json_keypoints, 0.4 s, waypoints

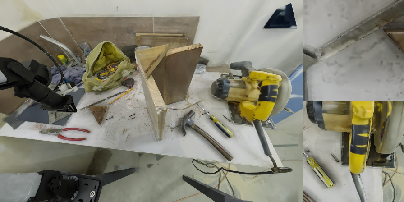R 279 -356 314, 46 1 -89, 0 -100 -1, 93. L 277 431 64, 5 0 -100, 5 -100 1, 18. Camera 112 12 457, 53 11 -84, 11 -99 -6
{"right": {"points": [223.8, -357.1, 420.4, 278.8, -299.3, 314.4, 279.2, -412.4, 313.3]}, "left": {"points": [270.7, 431.4, 184.2, 277.9, 412.2, 64.5, 275.8, 449.8, 64.3]}}

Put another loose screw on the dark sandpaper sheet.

{"right": {"points": [223.8, -357.1, 420.5, 278.8, -299.2, 314.6, 279.2, -412.4, 313.4]}, "left": {"points": [273.1, 307.5, 188.5, 263.0, 290.5, 68.7, 285.8, 320.4, 68.4]}}
